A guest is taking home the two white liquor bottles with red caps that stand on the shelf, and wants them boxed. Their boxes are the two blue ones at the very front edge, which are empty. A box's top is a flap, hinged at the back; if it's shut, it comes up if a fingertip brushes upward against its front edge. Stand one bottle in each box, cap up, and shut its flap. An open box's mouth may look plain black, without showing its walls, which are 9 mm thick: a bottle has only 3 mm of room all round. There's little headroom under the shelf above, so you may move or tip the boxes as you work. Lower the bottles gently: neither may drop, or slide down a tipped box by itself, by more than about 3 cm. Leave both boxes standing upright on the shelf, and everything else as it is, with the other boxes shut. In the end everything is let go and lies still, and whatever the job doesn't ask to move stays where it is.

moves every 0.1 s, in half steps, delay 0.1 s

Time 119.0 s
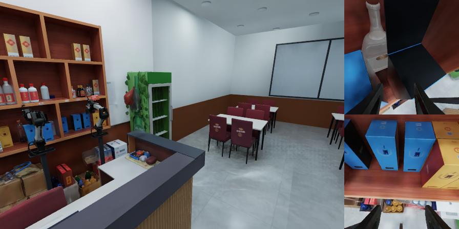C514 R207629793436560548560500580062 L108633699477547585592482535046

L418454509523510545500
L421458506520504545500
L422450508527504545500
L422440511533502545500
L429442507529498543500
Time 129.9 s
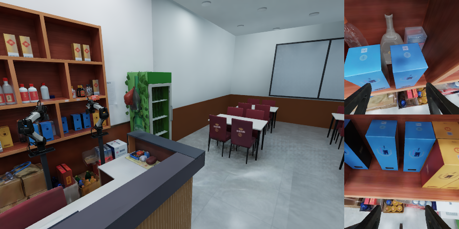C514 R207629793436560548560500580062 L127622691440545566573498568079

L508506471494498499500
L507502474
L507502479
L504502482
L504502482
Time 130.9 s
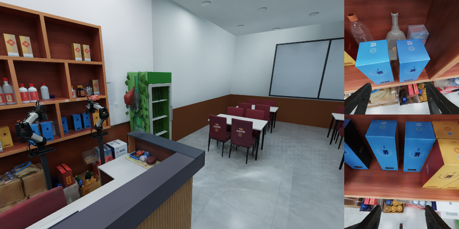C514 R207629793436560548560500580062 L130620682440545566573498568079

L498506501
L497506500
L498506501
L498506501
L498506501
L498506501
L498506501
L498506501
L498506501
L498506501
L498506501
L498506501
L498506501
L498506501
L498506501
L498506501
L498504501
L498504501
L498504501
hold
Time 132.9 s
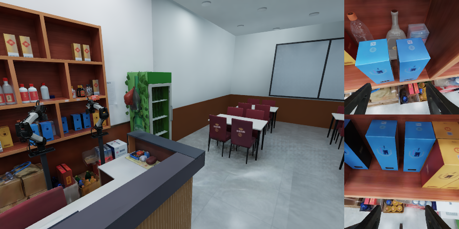C514 R207629793436560548560500580062 L130621682440546565573498568079

done
